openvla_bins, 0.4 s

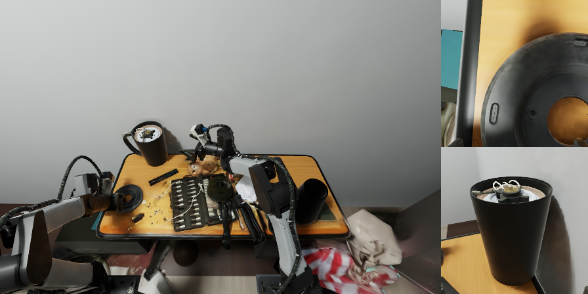R -140 -15 842, -94 -19 27, 32 -71 63, 93. L -440 223 827, -3 19 98, 100 -4 4, 74. Camera 803, 2 -66 -75

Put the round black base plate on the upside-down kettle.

128 128 128 128 128 128 255 128 134 135 127 127 128 202
